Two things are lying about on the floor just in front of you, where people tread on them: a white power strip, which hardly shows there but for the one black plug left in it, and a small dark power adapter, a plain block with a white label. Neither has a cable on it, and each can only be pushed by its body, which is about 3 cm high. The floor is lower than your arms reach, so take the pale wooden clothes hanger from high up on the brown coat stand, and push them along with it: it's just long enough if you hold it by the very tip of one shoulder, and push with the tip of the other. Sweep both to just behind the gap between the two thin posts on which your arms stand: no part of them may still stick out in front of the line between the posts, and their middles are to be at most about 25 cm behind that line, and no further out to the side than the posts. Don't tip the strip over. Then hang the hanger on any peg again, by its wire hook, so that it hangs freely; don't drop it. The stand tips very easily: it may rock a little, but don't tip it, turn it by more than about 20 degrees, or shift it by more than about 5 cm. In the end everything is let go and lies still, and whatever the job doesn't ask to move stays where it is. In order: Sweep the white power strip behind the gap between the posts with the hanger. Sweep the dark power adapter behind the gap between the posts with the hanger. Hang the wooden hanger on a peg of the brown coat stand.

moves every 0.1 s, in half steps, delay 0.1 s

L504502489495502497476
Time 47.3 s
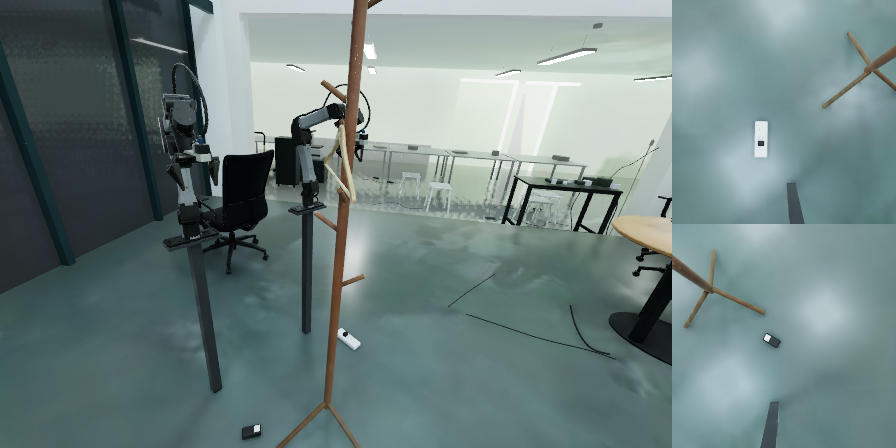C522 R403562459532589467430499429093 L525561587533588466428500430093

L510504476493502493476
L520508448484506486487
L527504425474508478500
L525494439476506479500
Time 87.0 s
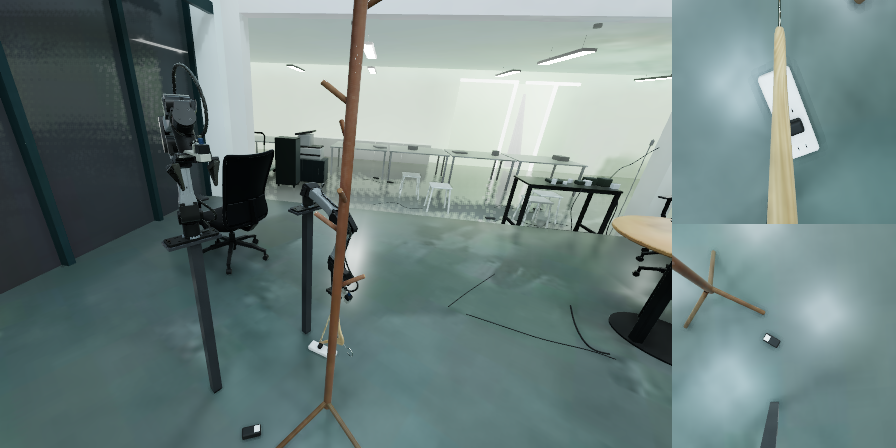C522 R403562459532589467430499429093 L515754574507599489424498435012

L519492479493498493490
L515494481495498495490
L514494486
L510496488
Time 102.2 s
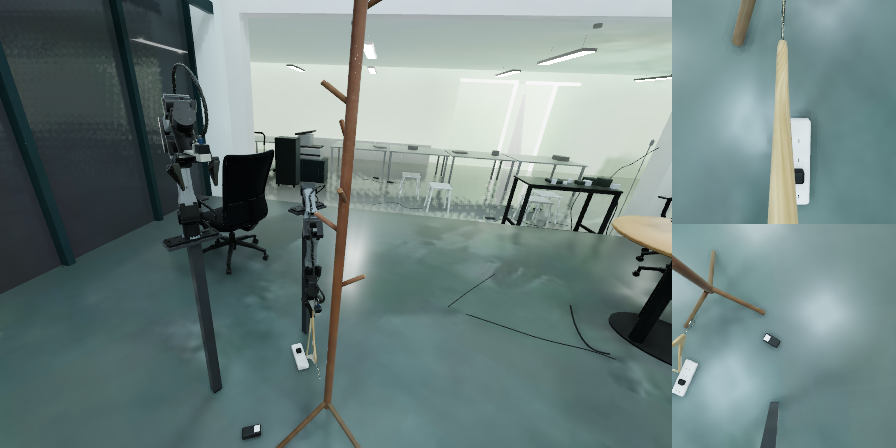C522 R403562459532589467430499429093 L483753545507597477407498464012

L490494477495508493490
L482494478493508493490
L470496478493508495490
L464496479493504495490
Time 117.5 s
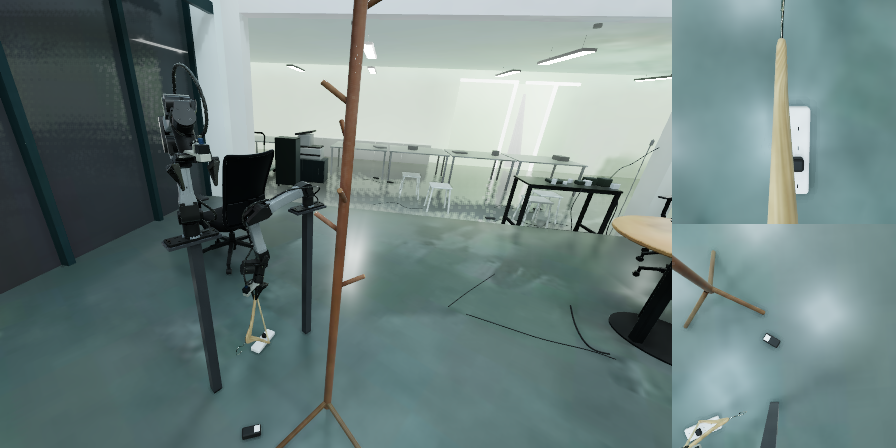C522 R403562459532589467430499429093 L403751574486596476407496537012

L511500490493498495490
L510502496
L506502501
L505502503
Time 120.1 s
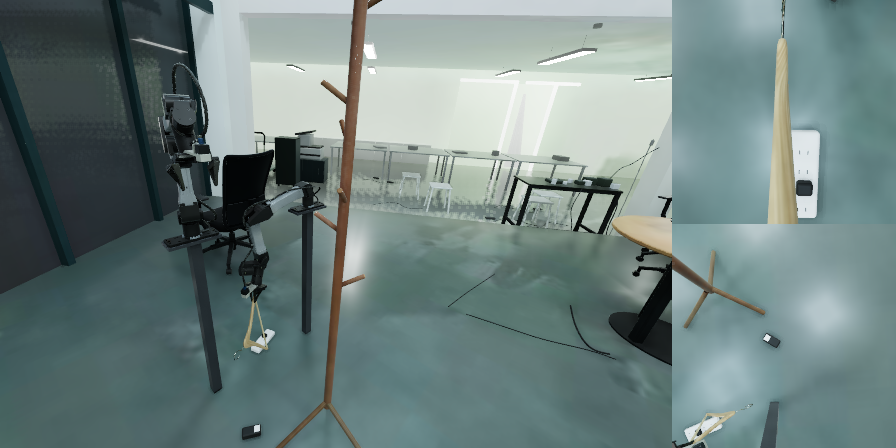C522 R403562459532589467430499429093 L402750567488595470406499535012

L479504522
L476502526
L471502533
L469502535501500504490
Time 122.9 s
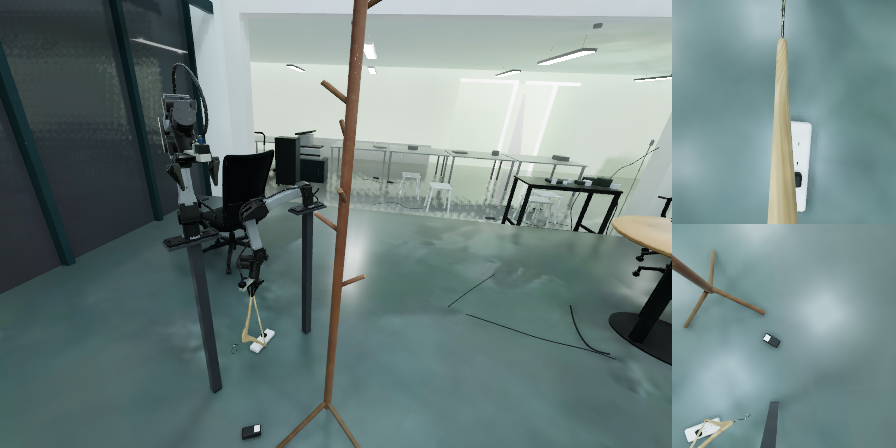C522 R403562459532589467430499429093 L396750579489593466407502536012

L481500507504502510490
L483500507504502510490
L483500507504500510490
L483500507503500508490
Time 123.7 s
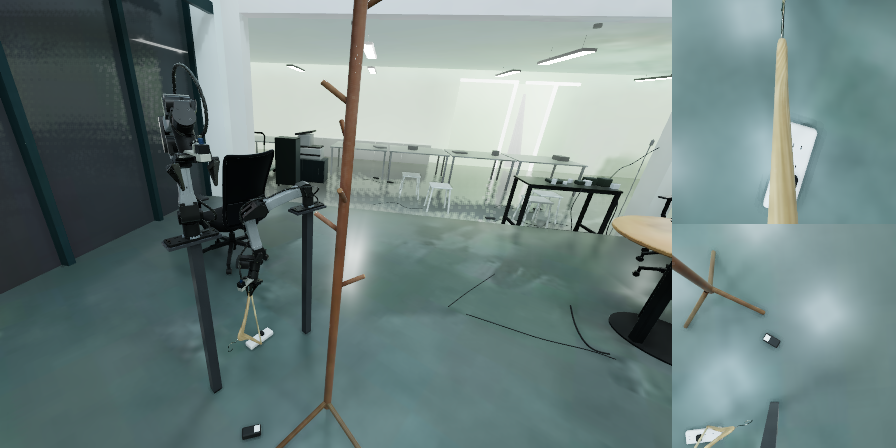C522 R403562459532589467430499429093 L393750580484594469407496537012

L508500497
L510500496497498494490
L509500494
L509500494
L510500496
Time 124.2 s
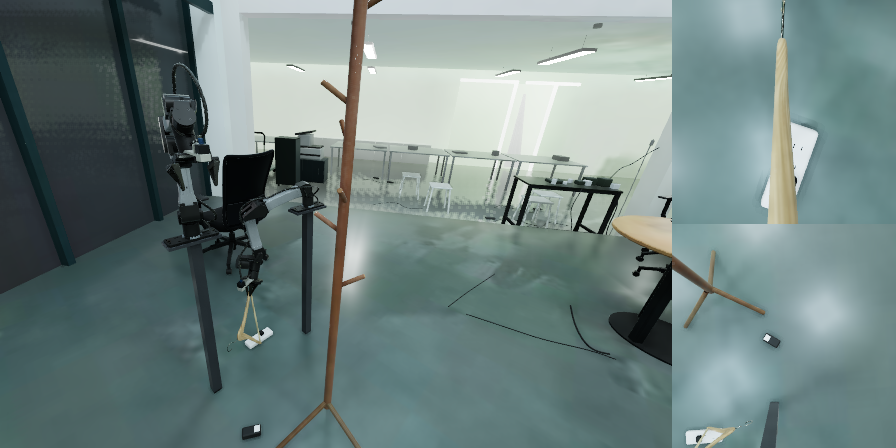C522 R403562459532589467430499429093 L393750580484594469407496537012

L508500497
L508500497
L507500495
L508500497
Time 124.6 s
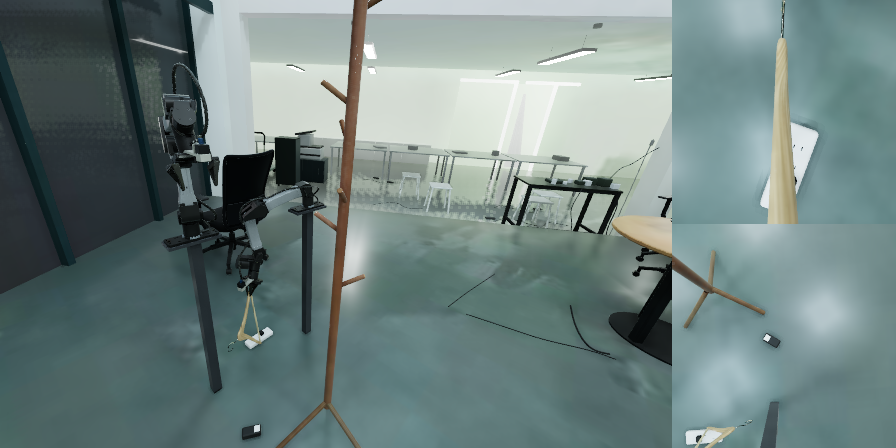C522 R403562459532589467430499429093 L393750580484594469407496536012

L508500499
L508500499
R503512495506502499467 L513494494
R509524491510502498467 L519490491
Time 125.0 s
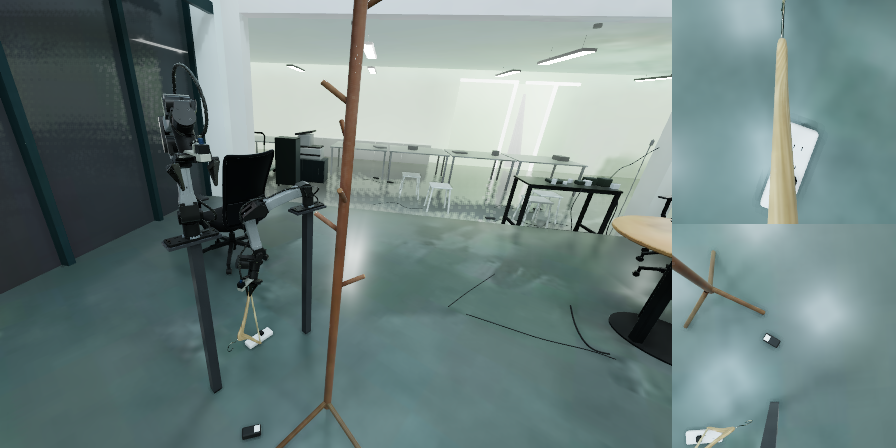C522 R403562459532589467430499429086 L393750580484594469407496536012

R517550481522504497482 L530474487
R524574472532506495500 L531454477
R522568474527508494500 L513448466494502503490
R525568476529508491500 L495432454493502507490
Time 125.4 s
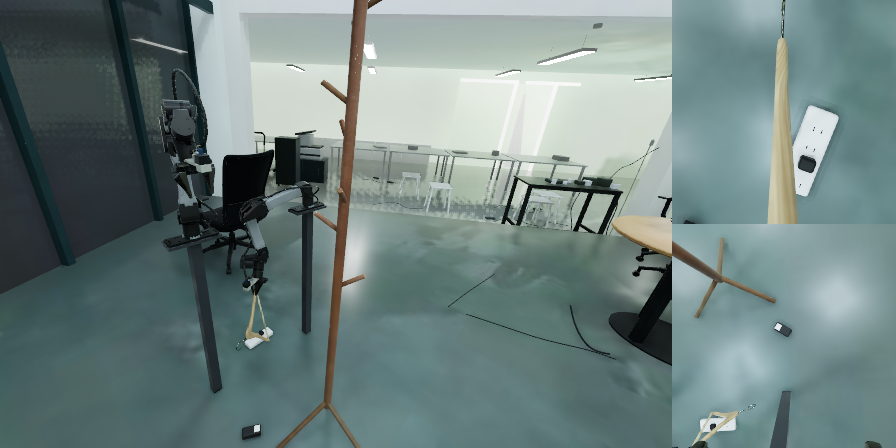C522 R404570457531592475429505430060 L402749582490595472406500534012

R525566478528508487500 L484422448492502511490
R525564476528508487500 L484420452492502511490
R525576478533508489500 L497428444494494511490
R525580480535510488500 L513440439496488513490
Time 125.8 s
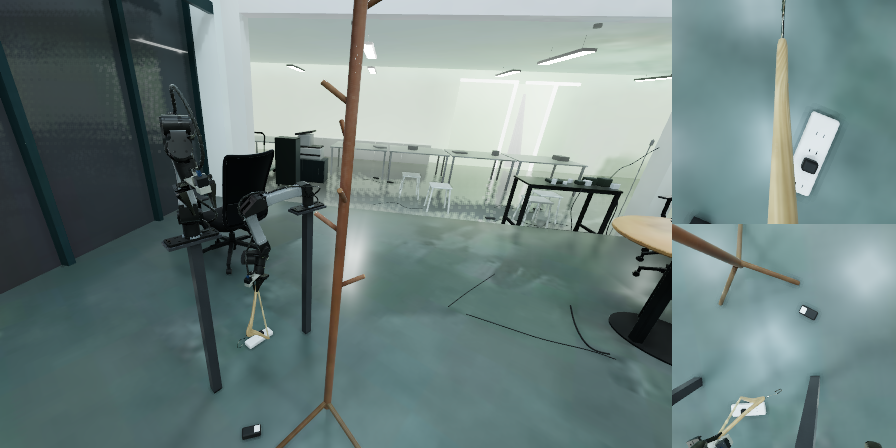C522 R407580453533593487426517435060 L404739577488595471405498532012

R524572484531510489500 L515448441498488511490
R522576486533510489500 L520450432498482514490
R522578488534510486500 L521452430499480516490
R518574489532510487500 L520458434499480516490
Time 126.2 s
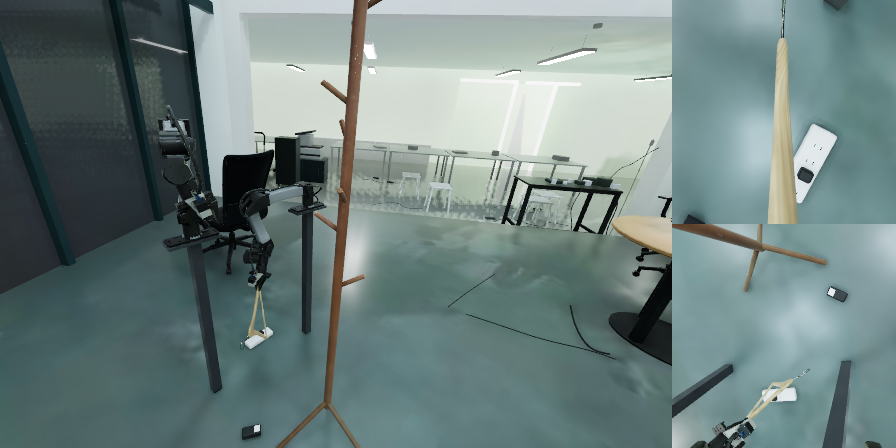C522 R409592450536593500424529442060 L409734570487595470402493521012

R517580493534510486500 L521456428499478518490
R518582497534510486500 L523454429499476522490
R516574499532510487500 L520456436499478520490
R514580502534512486500 L524456435499478522490
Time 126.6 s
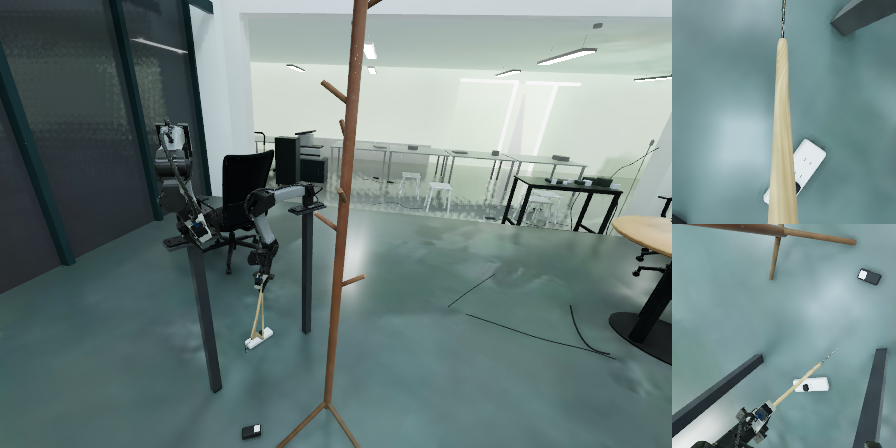C522 R411605447540591512423541451060 L416730561485594470401486506012

R513582504536512486500 L526458437498478525490
R513574506534512486500 L523460444498480525490
R512578510534512486500 L527458439498478525490
R510580515536512486500 L529456439496478527490
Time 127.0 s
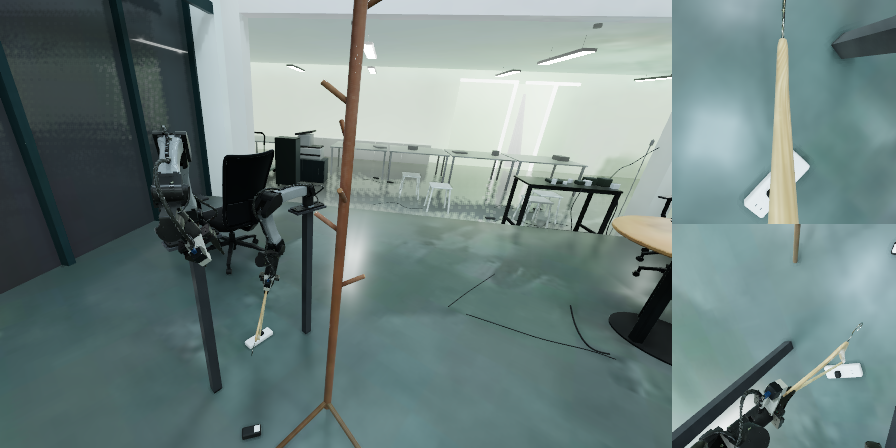C522 R412618447545586523423550462060 L423727555481594470403478491012

R508574515534512486500 L525458443498480527490
R507578519536514486500 L532456444496478527490
R508580523536514484500 L534456446496478529490
R508570525534514484500 L529458451496482527490
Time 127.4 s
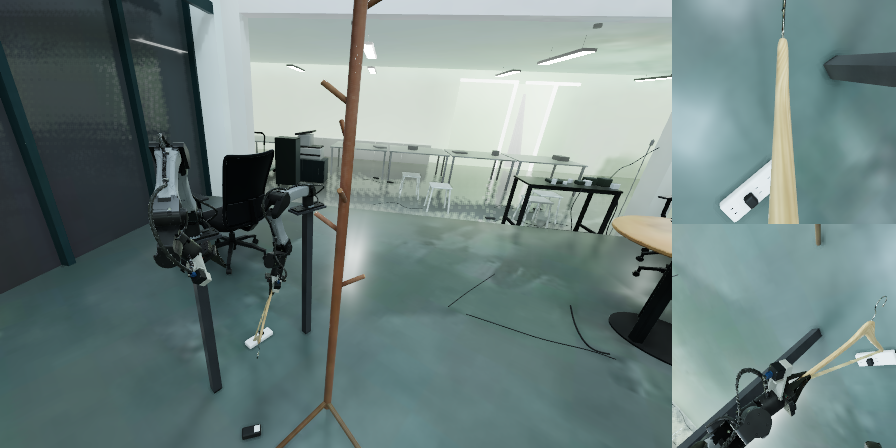C522 R413630448550580532423559474060 L431724549477592469408469477012

R507574529536514486500 L533458450495480529490
R507576531536516486500 L537458454495480529490
R505568532534516486500 L534458458495482529490
R504572538536516486500 L538456458493480530490
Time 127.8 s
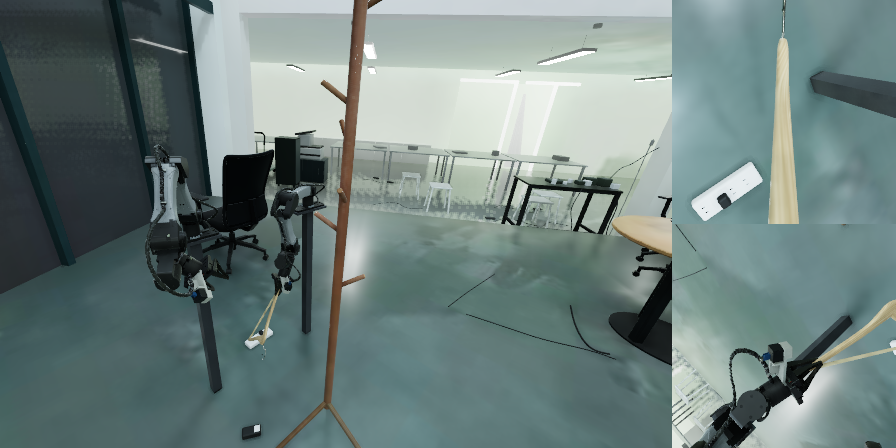C522 R413643451556572540425565488060 L440721545472590467416460463012

R502572540538518484500 L540454459493480532490
R504564538536516484500 L534456462493484530490
R501566546538518484500 L541454463493482530490
R502564548538520484500 L544454469493482530490
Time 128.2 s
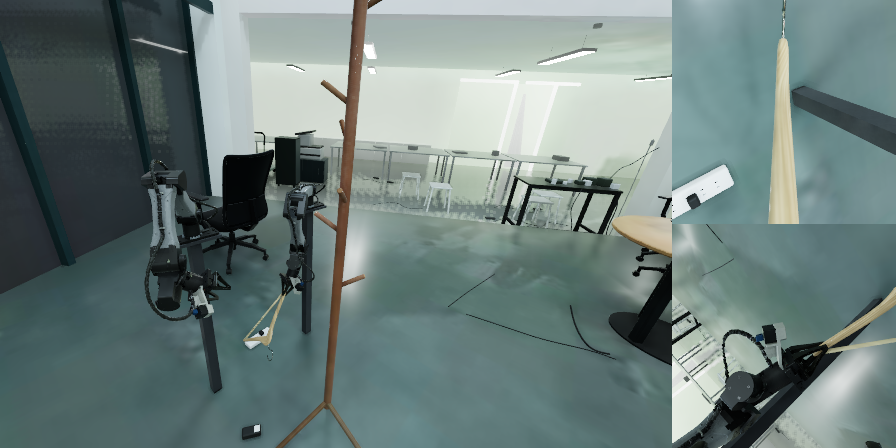C522 R413655455563563546428570503060 L448719542467587464427452451012

R501558546534518486500 L540454471490484528490
R500560553536520486500 L545454477491482530490
R503560554536520484500 L545452479491482530490
R502554552534520486500 L539454480491484530490
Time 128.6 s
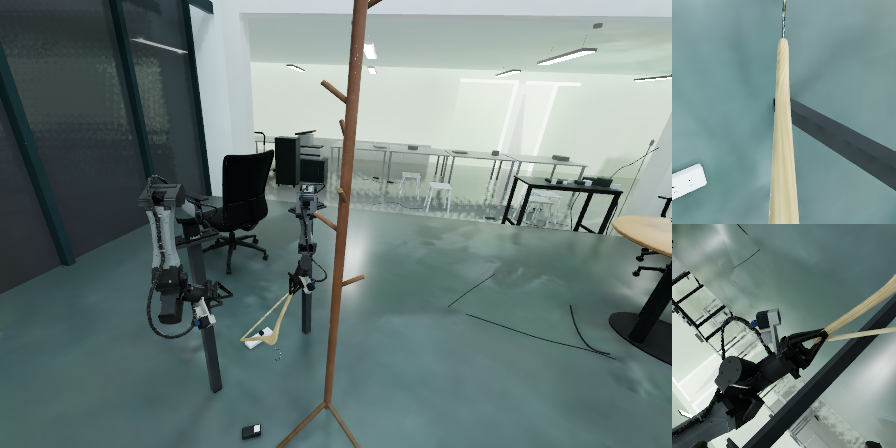C522 R412666461569553549433572517060 L458717542463584460441445441012

R499554557536522486500 L546450483489482530490
R499552559538524486500 L548448486489480532490
R500542549532520487500 L539450488488484528490
R501532544529518489500 L545448491489480530490
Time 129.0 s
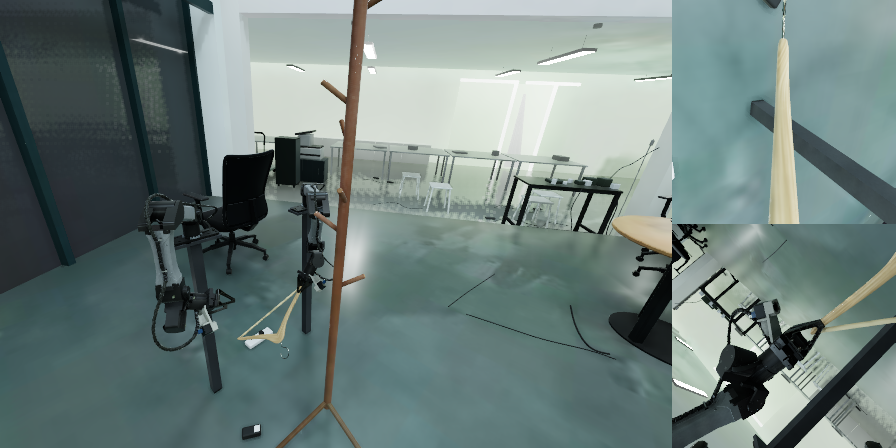C522 R412676469576542549439572533060 L467714543459579455457440433012

R502520536525516490500 L548444494487478532490
R504506524519512491500 L557438503486474539490
R501500522517510495500 L564436506486470539490
R500494514515508496500 L556434507484472539490
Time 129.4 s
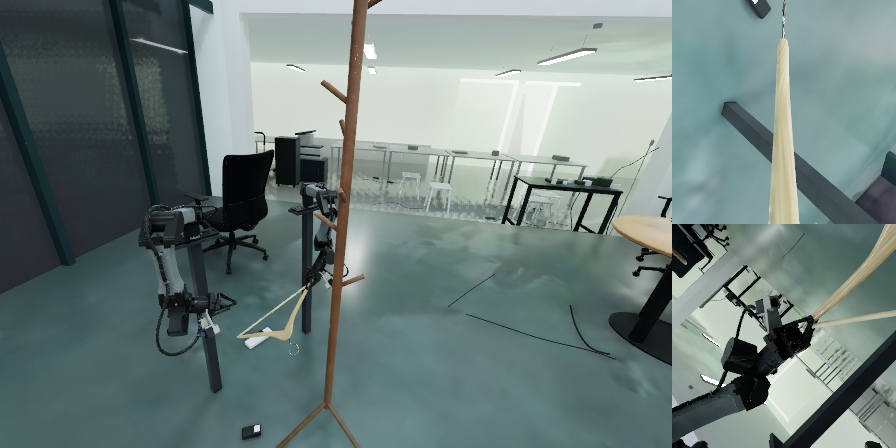C522 R412681473580537548443572540060 L477710546458574447478435427012

R500492512514506498500 L548430509484474539490
R498490514516506497500 L542426512482474541490
R499492516516506497500 L543424513483474543490
R499492516516504499500 L539422516481474544490
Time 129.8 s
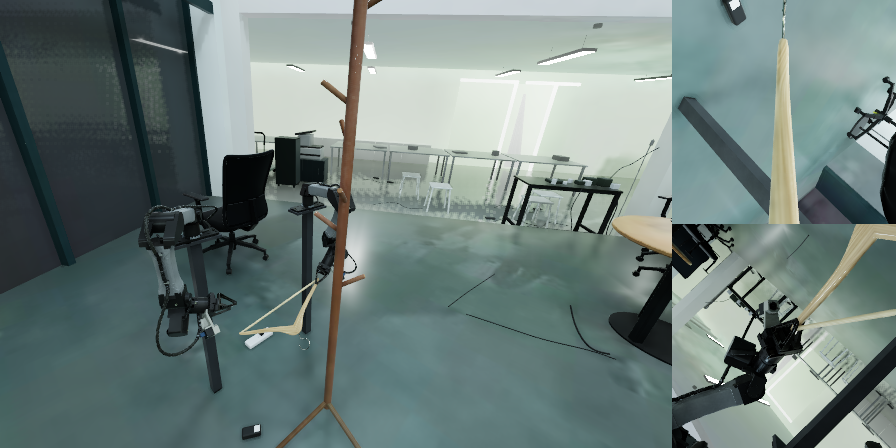C522 R412681473581535547444572541060 L488705550459566438503433426012

R499494516512502500500 L535420517481474544490
R498494511508500501500 L527420518481476544490
R499496506 L521422515480480542490
R499498504 L513430508479486536490
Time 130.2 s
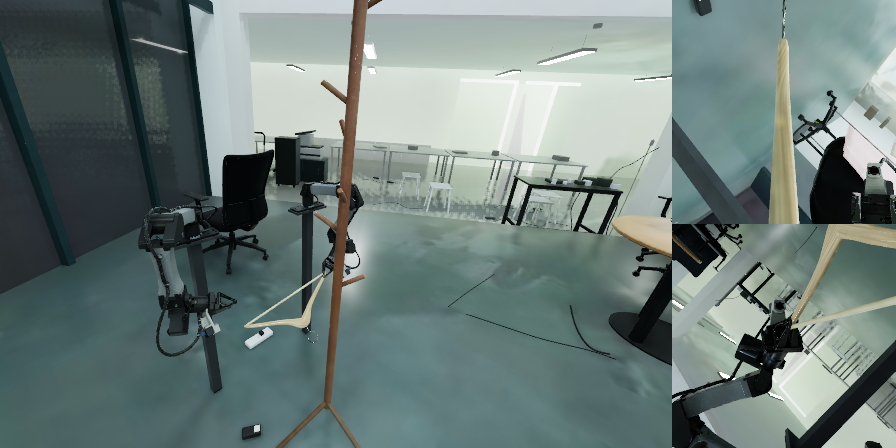C522 R412680474582533548445570546060 L496698554461557428529434431012

L509434505481490531490
L505438505480492529490
L501442506482494525490
L499446506483496523490
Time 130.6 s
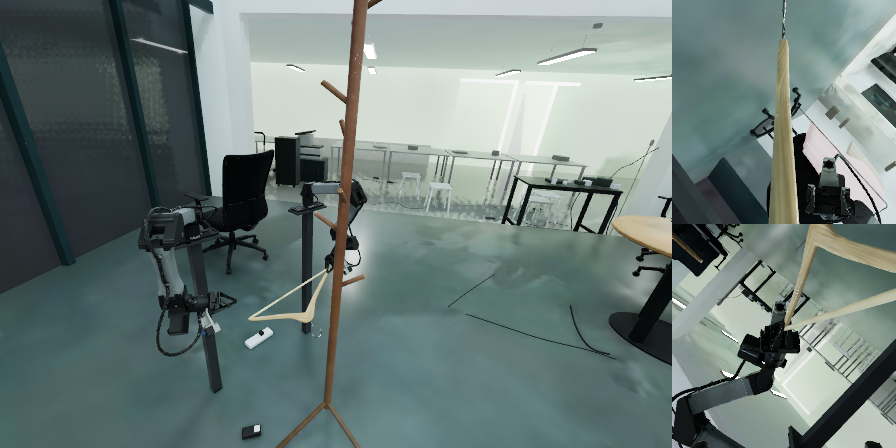C522 R412680475582532548445569547060 L499693556462551423543436437012

L499448504483498521490
L496452501484500517490
L498452500484500517490
L496452503485500519490
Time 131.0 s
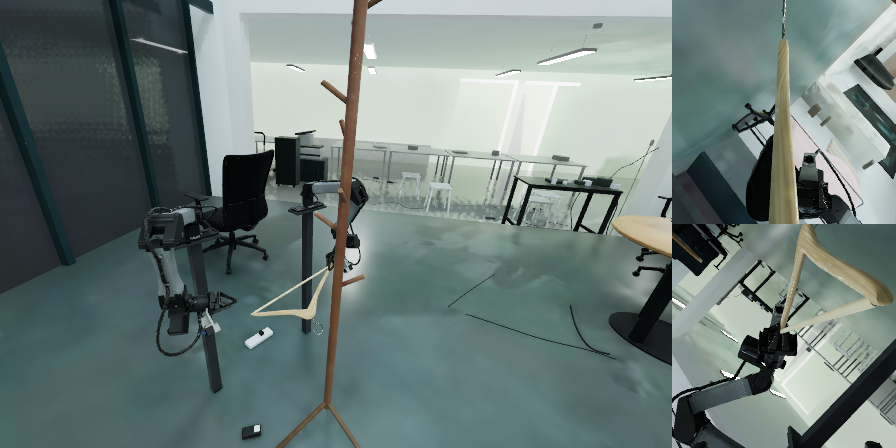C522 R412680475582532548445570546060 L501691558463548420549437440012

L496452503485498519490
L494456503484500517490
L490460500484502515490
L489462496483504511490
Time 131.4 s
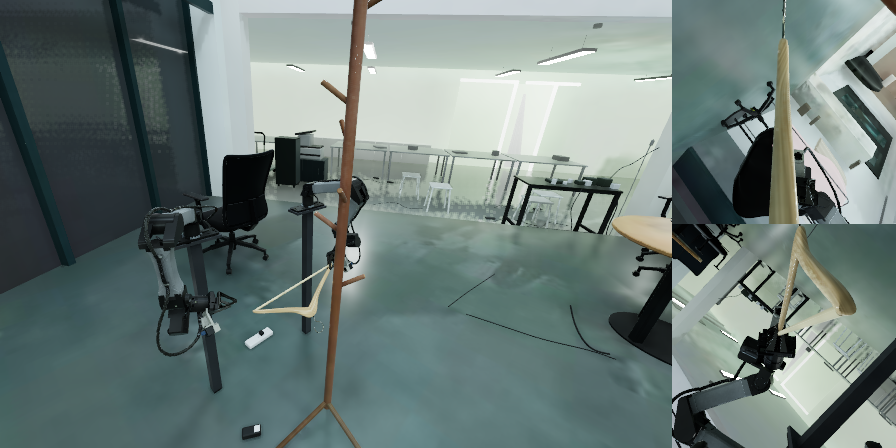C522 R412680475582532548445570546060 L502689559463546419554439442012

L489464496485504510490
L491466495485506508490
L489466498485506508490
L491468497487504506490
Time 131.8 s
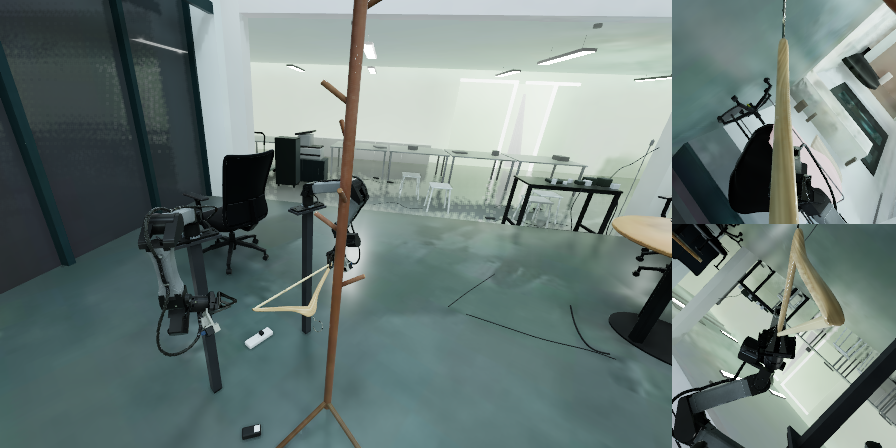C522 R412680475582532548445570546060 L501688558462544418555440442012

L493474497488504504490
L494484499492504503490
L498492498494502501490
hold
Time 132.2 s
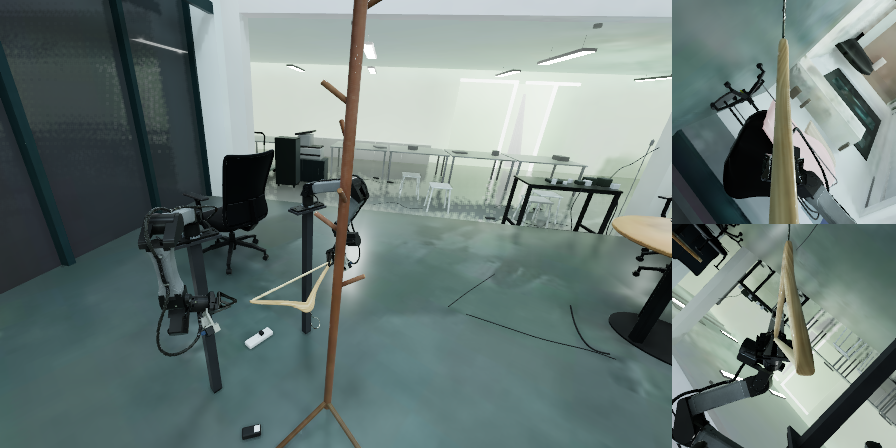C522 R412680475582532548445570546060 L500685558460539417556438444012

hold
hold
hold
hold
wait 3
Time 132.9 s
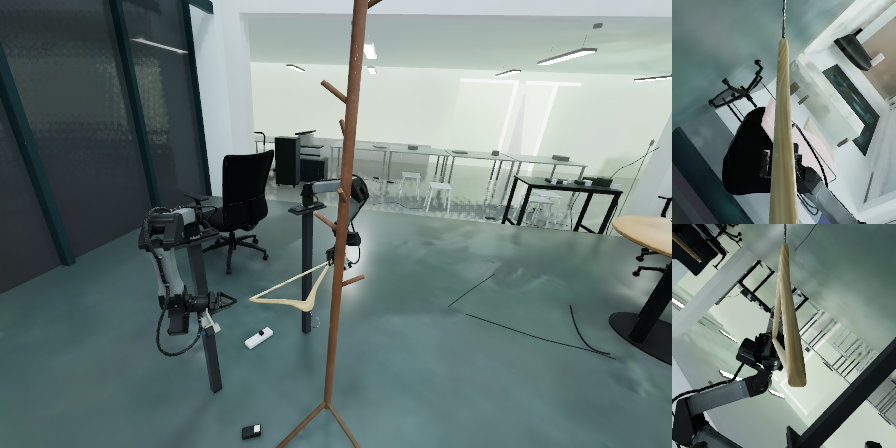C522 R412680475581532548445570546060 L500684558460538417556438445012

hold
hold
hold
R507504505500502500482
R514508512500502498482
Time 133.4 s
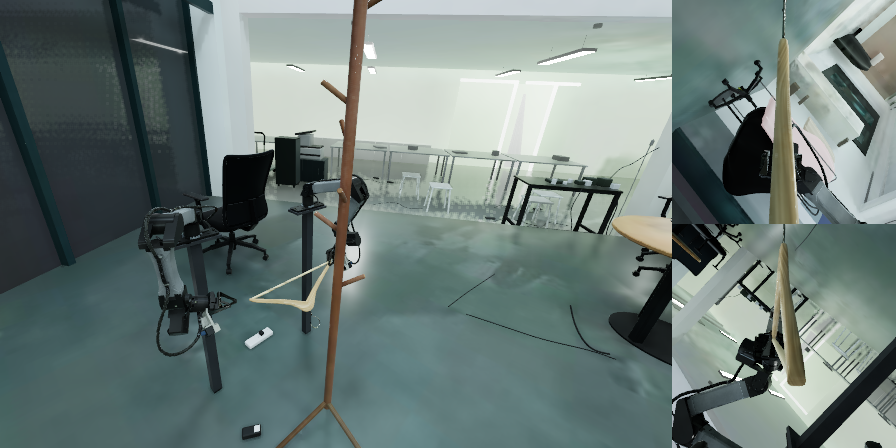C522 R412680474581532548445570546056 L500684558460538417556438445012

R528512524500504498490
R540512536
R549512539501504494500
R550512524499506492500
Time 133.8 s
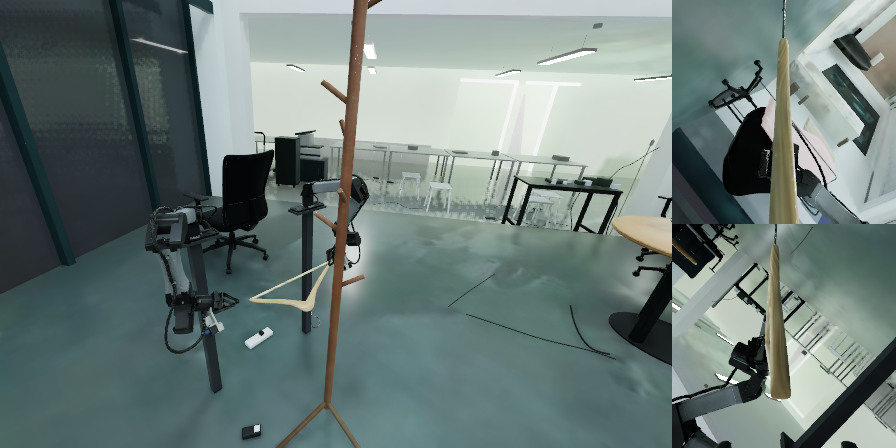C522 R415683480581534548444569545043 L500684558460538417555438445012

R548510509496510490500
R546508507496510488500
R544506509498508490500
R546504509498506490500
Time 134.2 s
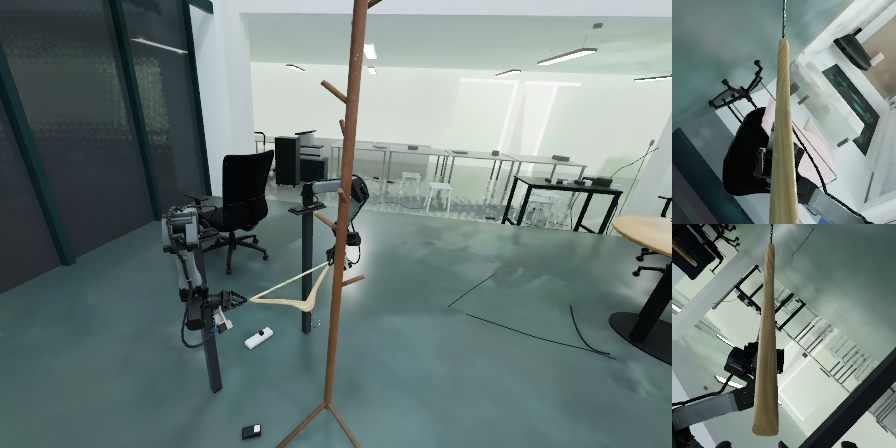C522 R420686485582534547445570545043 L500684558460538417555437445012

R547502505498506490500
R547500501498506490500
R538496496498504490500
R534492495498504490500
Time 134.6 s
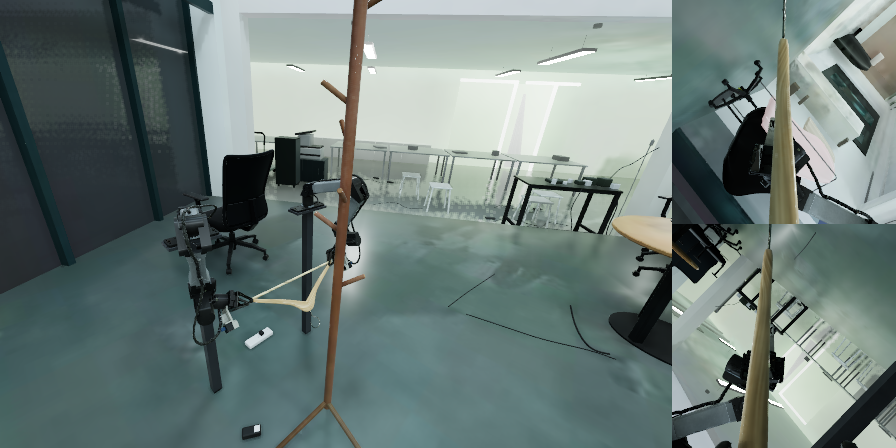C522 R425688488582534545446571546043 L500684558460538417555437445012

R532488495498502490500
R529490504501502492500
R526490508503500491500
R519490505501500494500
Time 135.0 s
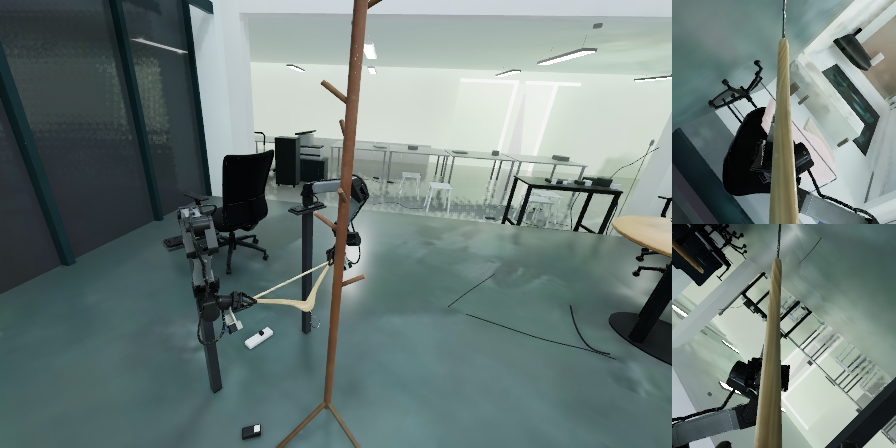C522 R429689487584533544447572546043 L500684558460538417555437445012

R521488503501500494500
R521488505499500492500
R519490507499498494488
R513490506499498494488
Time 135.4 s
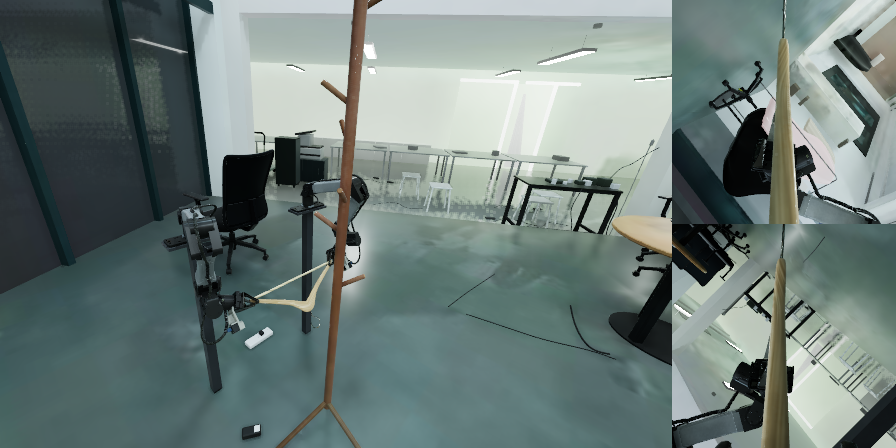C522 R431689488584532544448571547040 L501684558460538417555438445012

R509490503499500494493
R508490501
R507490503
R505490503
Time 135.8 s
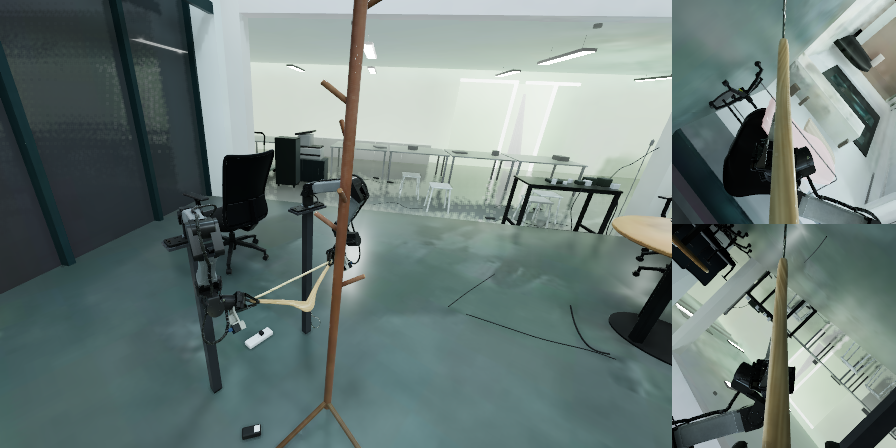C522 R431689488584532543449572547031 L501684558460538417555438445012

R504490501499498496470
R504492501499498496470
R502494502502498498488
R502494502502498498489
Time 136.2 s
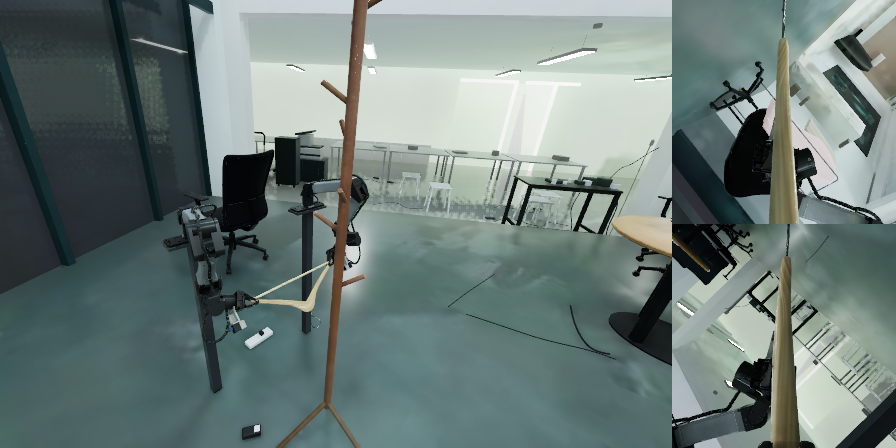C522 R432689489585532543449572547012 L501684558460538417555437445012

R502494502502498498489
R502494502
R502494502
R502494502
R502494502
R502494502
R502494500
R502494500
R502494500
R502494500
R502494500
R502494500
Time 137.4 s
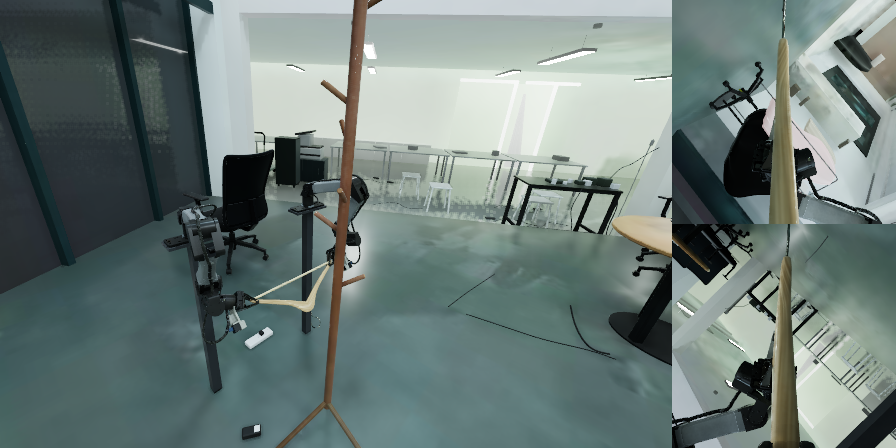C522 R432689488585532543449572547012 L501684558460538417555437445012

R502494500
R502496500
R502496502
R502496502
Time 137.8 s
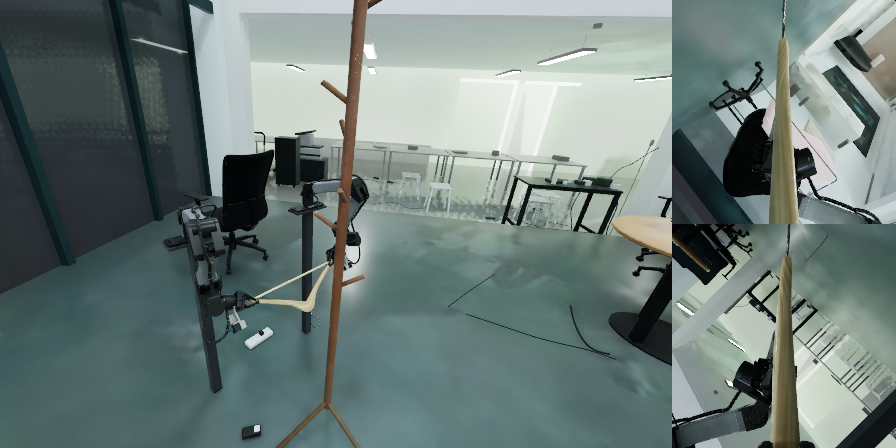C522 R432689488584532543449572547012 L501684558460538417555438445012

R502496502
hold
hold
hold
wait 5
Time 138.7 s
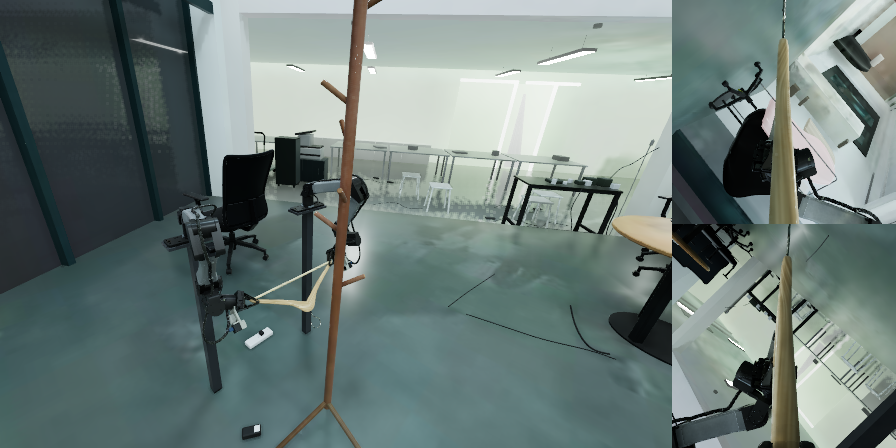C522 R432689488585531543449572547012 L501684558460538416555437445012

L498500500500502500540
L498500500500502502540
L498502500500500500538
R496510486495506505490 L500502500502500498510
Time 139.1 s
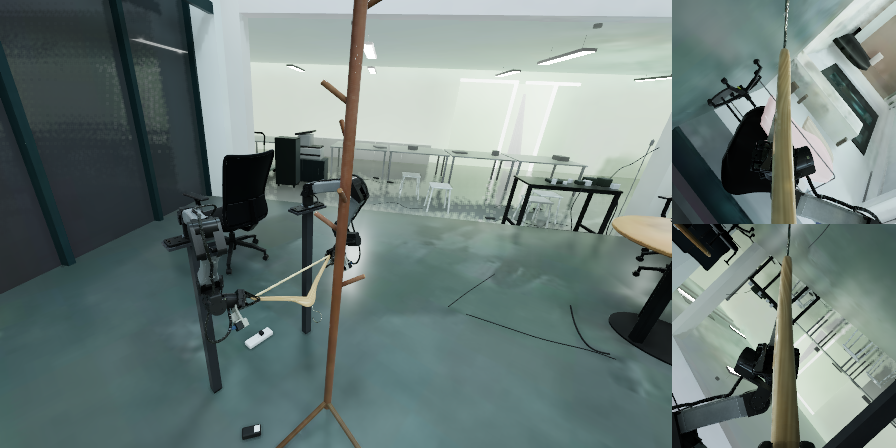C522 R433687491584527547450573547012 L500684558460537416556438445052

R495514481493508507490 L500502500502500498505
R495516483493506507490
R496516485493506509490
R498514488495506509490
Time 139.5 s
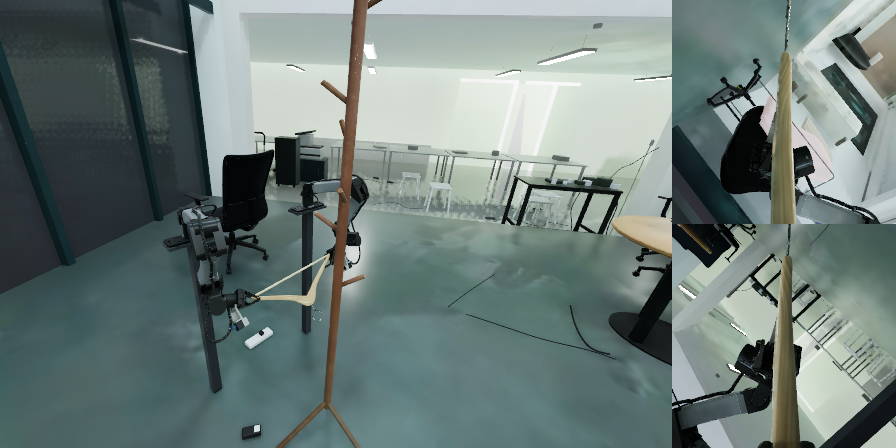C522 R432687490584527547450573547012 L501684558460537416556438445059

R499510492497504507490
R501504494
L505500505
L507498509
